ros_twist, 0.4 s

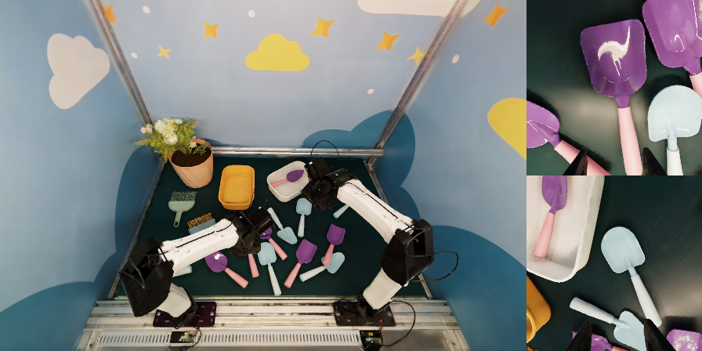R 371 -146 166, 38 5 -92, -61 -74 -29, 44. L 198 108 91, 19 0 -98, 13 -99 2, 44. Camera -116 70 872, 65 -3 -76, 0 -100 3

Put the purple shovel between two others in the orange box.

right_twist: {linear: {x: -0.110, y: -0.045, z: -0.006}, angular: {x: -0.04, y: 0.14, z: 0.16}}
right_gripper: {position: 0.044}
left_twist: {linear: {x: -0.026, y: -0.030, z: -0.033}, angular: {x: 0.03, y: 0.00, z: 0.09}}
left_gripper: {position: 0.044}
